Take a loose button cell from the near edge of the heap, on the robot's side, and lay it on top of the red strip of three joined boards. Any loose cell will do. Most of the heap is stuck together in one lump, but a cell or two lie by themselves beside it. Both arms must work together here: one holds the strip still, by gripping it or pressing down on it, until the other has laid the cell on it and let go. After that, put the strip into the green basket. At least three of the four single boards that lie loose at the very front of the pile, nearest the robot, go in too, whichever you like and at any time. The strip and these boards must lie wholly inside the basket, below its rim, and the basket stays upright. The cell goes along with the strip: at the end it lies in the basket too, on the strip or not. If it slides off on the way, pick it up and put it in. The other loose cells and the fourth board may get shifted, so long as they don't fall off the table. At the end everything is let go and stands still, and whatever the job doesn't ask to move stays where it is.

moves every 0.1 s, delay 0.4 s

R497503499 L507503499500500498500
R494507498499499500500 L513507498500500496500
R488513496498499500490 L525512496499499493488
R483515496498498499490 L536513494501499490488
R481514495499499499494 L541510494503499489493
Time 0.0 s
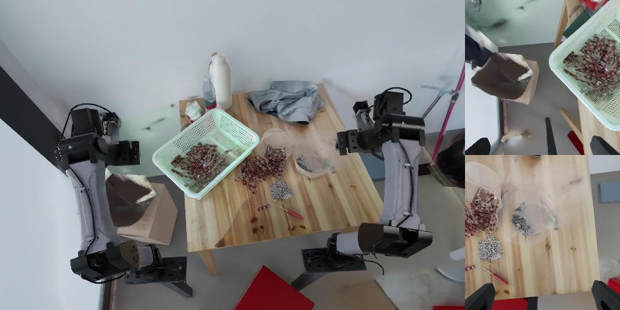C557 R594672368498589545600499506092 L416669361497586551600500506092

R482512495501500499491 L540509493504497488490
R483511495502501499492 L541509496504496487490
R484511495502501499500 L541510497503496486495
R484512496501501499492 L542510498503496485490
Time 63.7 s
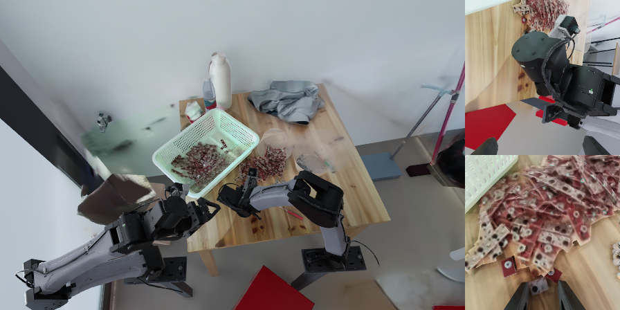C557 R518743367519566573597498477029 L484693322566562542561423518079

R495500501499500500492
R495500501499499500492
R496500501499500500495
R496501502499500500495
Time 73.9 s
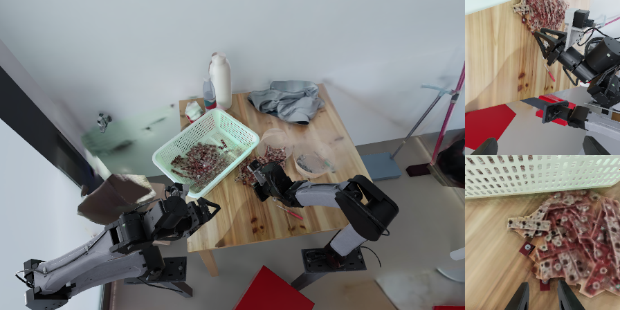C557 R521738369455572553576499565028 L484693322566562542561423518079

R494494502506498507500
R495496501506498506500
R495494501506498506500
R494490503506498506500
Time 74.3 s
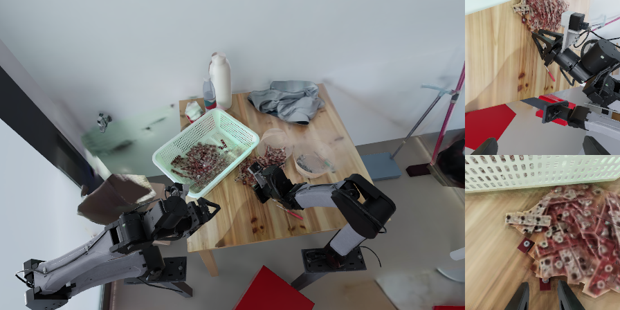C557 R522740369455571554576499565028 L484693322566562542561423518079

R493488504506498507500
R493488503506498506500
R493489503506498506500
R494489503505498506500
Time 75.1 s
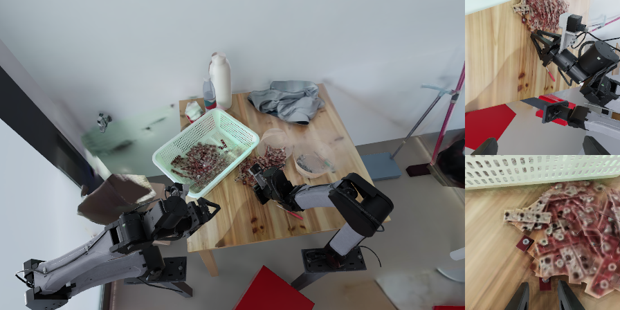C557 R522741369454570554576499565028 L484693322566562542561423518079

R494489502505498506500
R494490502505498506500
R494490502505498506500
R494490502505498506500
R494490502505498506500
R494490502505498506500
R494489503505498505500
R494488504505498505500
R495489504504499504500
R496491504503499503500
R497492504503500503500
R497492504503500503500
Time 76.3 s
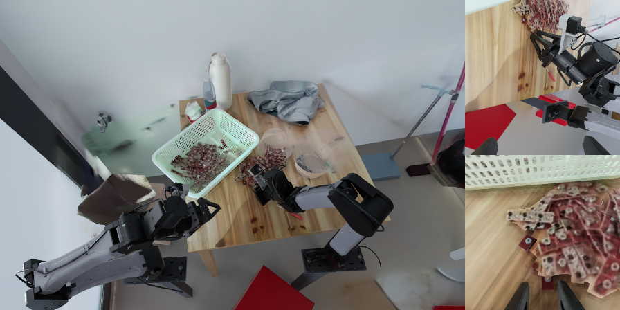C557 R521742368452569554575500566028 L484693322566562542561423518079

R497492504503500502500
R498492503503500502500
R498492503503500502500
R499495503502500502500
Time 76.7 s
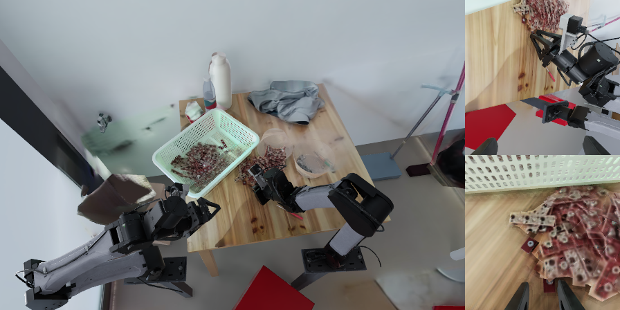C557 R521741369451568555575500567028 L484693322566562542561423518079

R501498503501500501500
R502500502500500500500
R503503502499500500500
R503504501
R503506500499499499500
R502506499499499499500
R501506498499499499500
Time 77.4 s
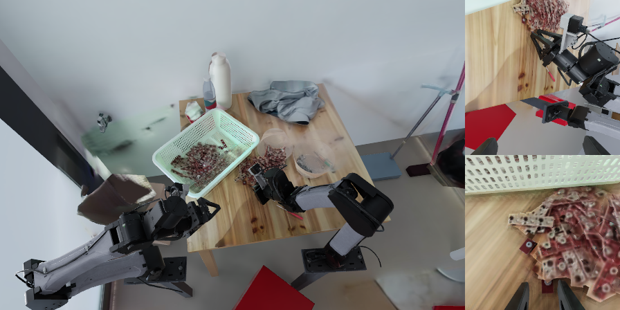C557 R521741369451568555575500567028 L484693322566562542561423518079

R501506499498500499500
R502506499
R502507499498500499500
R502509498
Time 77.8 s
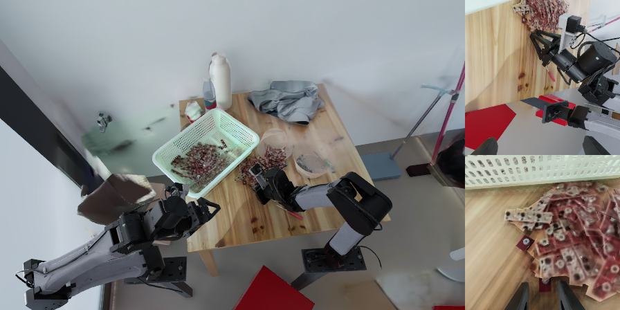C557 R522742369451569554574501567028 L484693322566562542561423518079

R500500500500500500500
R500500500
hold
hold
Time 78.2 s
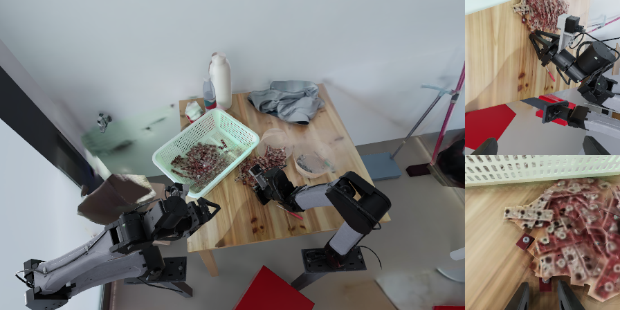C557 R522743369451569553574501567028 L484693322566562542561423518079

R501500501
R501500502
R501500502500500500495
R501500502500500500495
R500500502500500500492
R500500501500500500492
R500500501500500500492
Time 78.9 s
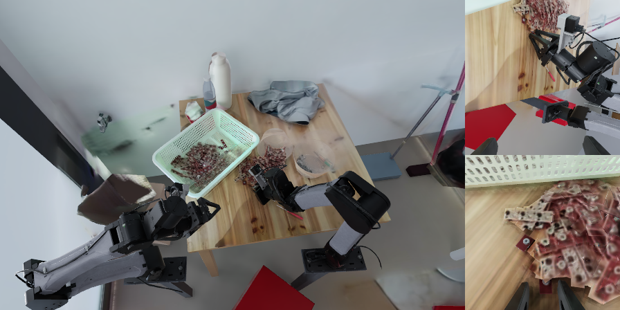C557 R522743369451569553574501567028 L484693322566562542561423518079

R500500502500500500492
R500500502500500500493
R500500502500500500495
R500500502500500500495
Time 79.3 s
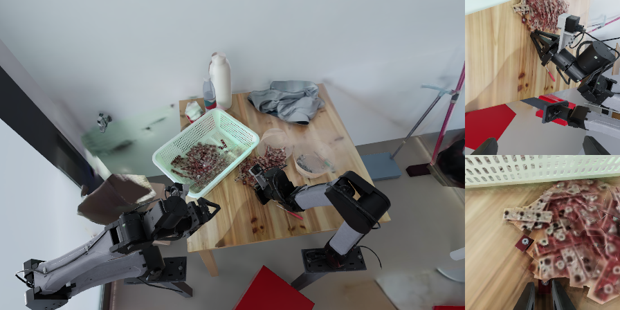C557 R522743369451569553574501567017 L484693322566562542561423518079

R500500502500500500495
R500500502500500500495
R500500502500500499506
hold
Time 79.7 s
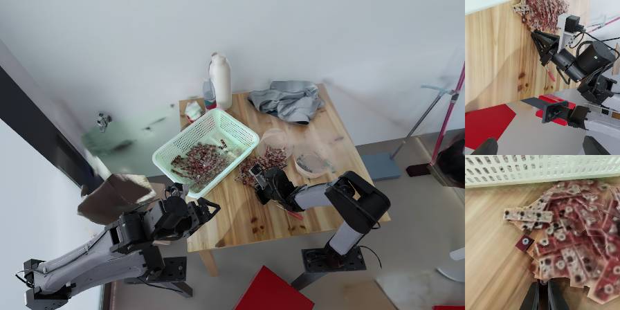C557 R522743369451569553574501567011 L484693322566562542561423518079

hold
hold
hold
R502500499
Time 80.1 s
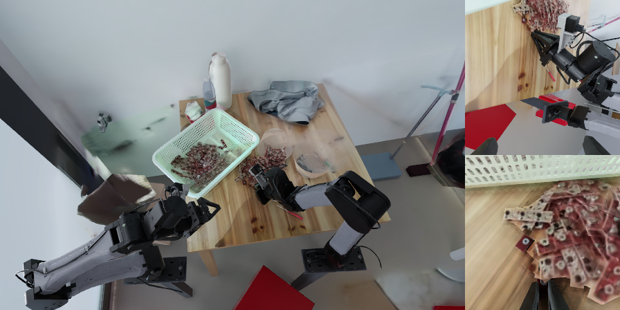C557 R522743369450569553574501567011 L484693322566562542561423518079

R504500496
R506500493
R508499491
R511499488
R514499485
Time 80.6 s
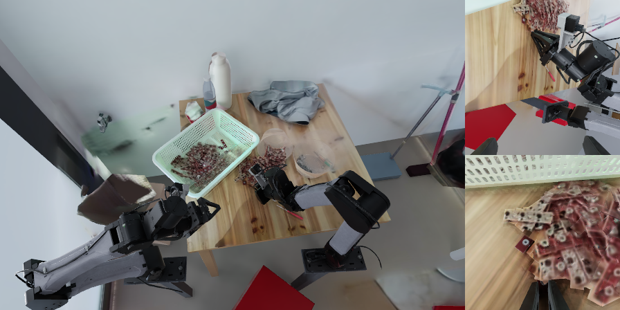C557 R521743370450569553574501568011 L484693322566562542561423518079

R513491486
R511483488
R503462497
R497444504500500500500
R486432516
R481430521499500499500
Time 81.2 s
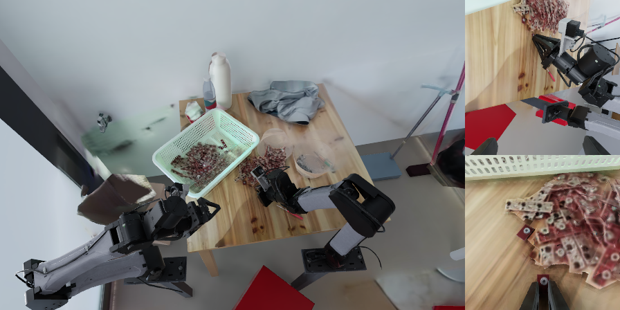C557 R524742367451570552574501568011 L484693322566562542561423518079

R479441522497499496500
R478451520494499494500
R478471519492498492500
R480486518491498491500
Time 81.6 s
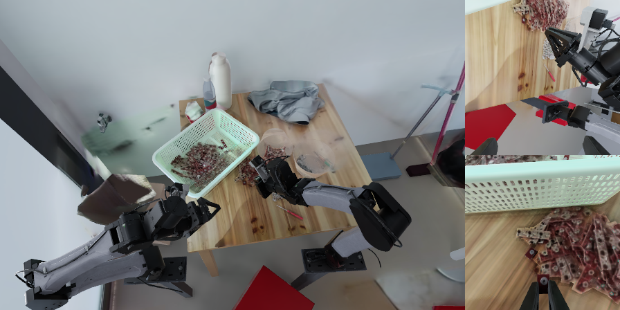C557 R520725371450568554574501568011 L484693322566562542561423518079

R481493516492498491500
R487496508494499494500
R484497511495499495500
R479499515495498495500
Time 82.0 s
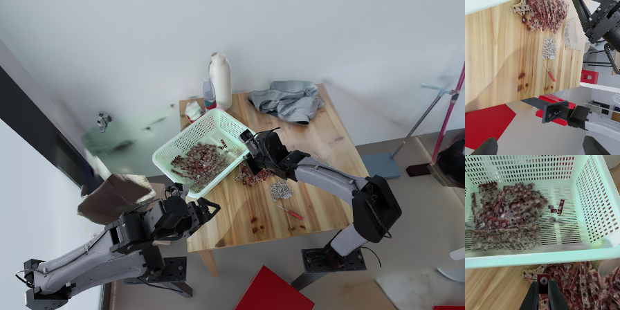C557 R511706382450569553573501568011 L484693322566562542561423518079

R471499524495497495500
R478501514496497495500
R480509511496497495500
R479513511495497495500
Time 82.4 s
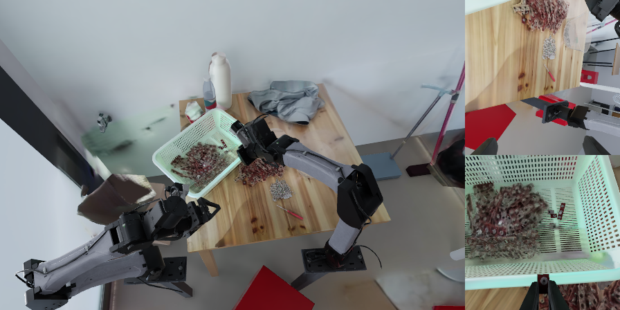C557 R505705389454575548573500568011 L484693322566562542561423518079

R471516518496497496500
R478515510496497497500
R482522505496497497500
R482525504497497497500
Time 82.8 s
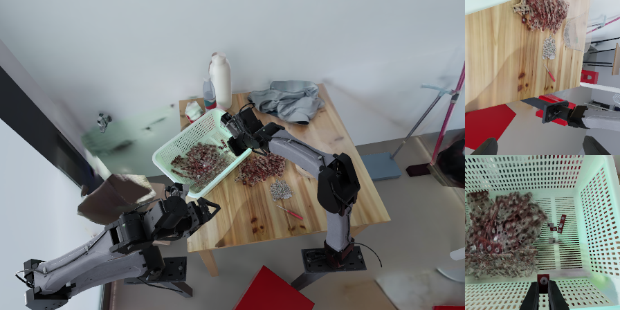C557 R499706397457578545572500569011 L484693322566562542561423518079

R476529510498497499500
R480524506498498499500
R482527505
R480525507500498501500
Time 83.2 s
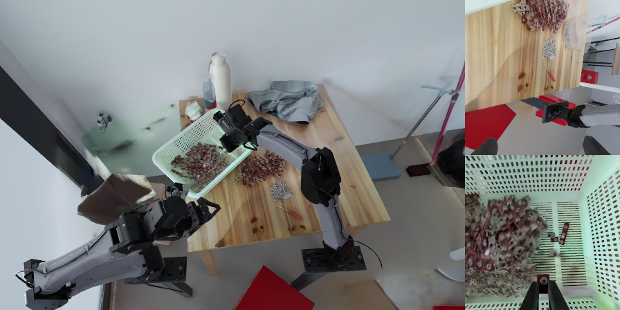C557 R492713404460581542572499570011 L484693322566562542561423518079

R477528511
R478521509502498502500
R477523509502498502500
R475522512503498503500
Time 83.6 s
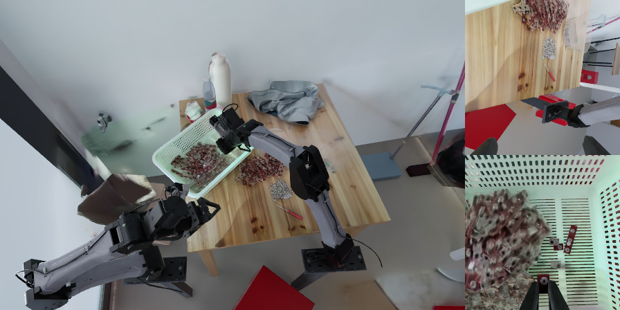C557 R489723407462584539571499570011 L484693322566562542561423518079

R475516512504498504500
R480514508503498504500
R484505503503498503500
R486500501502498503500
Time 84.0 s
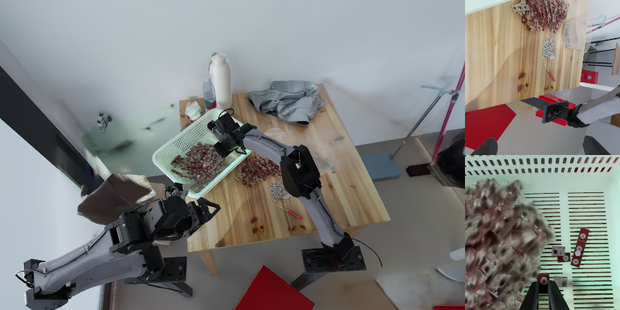C557 R487734410464586537571500570011 L484693322566562542561423518079

R487500499502498503500
R488500499502498502500
R488500498502498502515
R488500498501498502515
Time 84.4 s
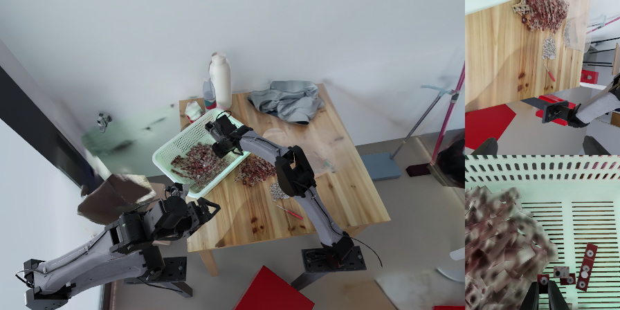C557 R483739413463585538571499570011 L484693322566562542561423518079

R488500498501498502510
R488500498501498502500
R489500497501498502500
R489500496501498502500
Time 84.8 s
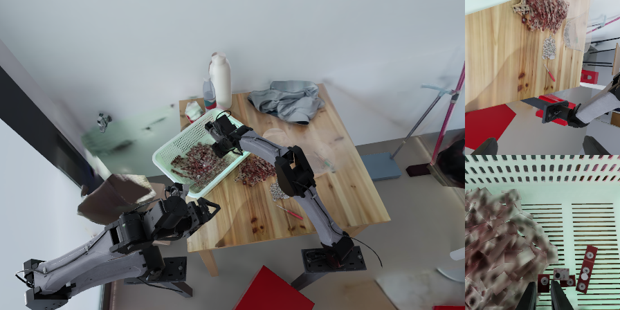C557 R483739414463585538571499571020 L484693322566562542561423518079

R491493495501498502500
R492486494
R497466488501498502500
R501446483502498503500
R508428476503498504517
R506432479504498505517
R508427476505498506508
R511437474505498506516
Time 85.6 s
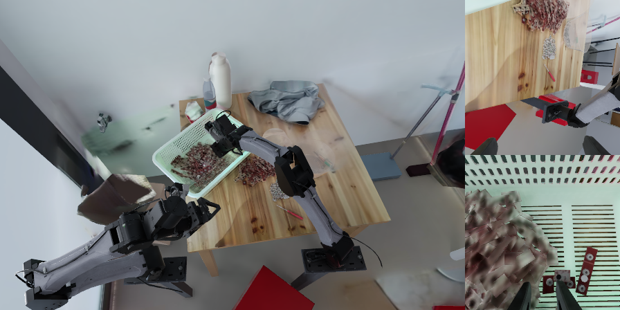C557 R483738414463585538571499571025 L484693322566562542561423518079

R516445468504498505516
R517445468505498506525
R515441471507498508517
R510448478507498508514
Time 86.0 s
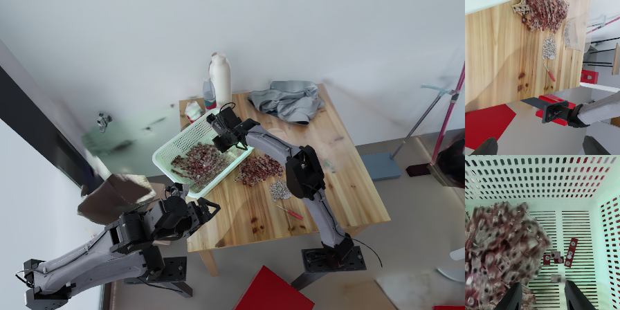C557 R486723410461582541571499571041 L484693322566562542561423518079

R505456484506498508506
R499469491505499506500
R497479493504499505500
R497482494504499505500
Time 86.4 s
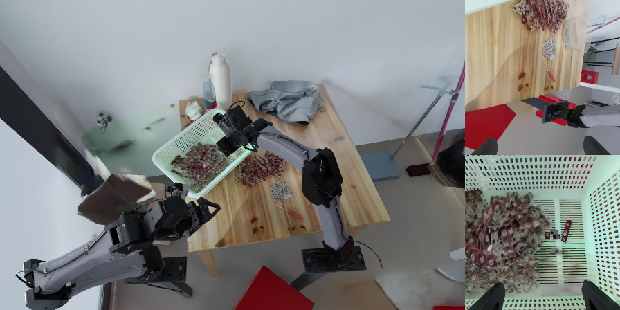C557 R493711401459581542571499571075 L484693322566562542561423518079

R497482495504499505500
R496479495504499505500
R495476497505499506500
R495476497505499506500
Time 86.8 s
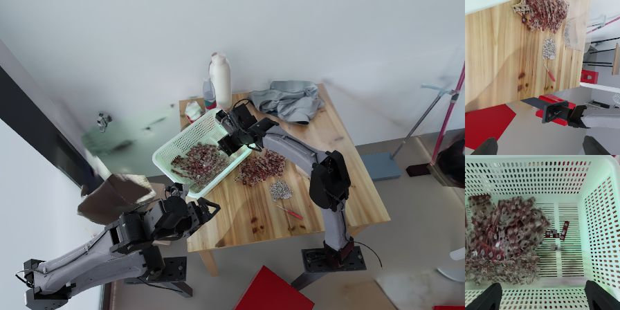C557 R495706399457579543570499571079 L484693322566562542561423518079

R495476497505499506500
R495476497505499506500
R495476496505499506500
R496478496504499505500
R496484497503499504500
R496491497
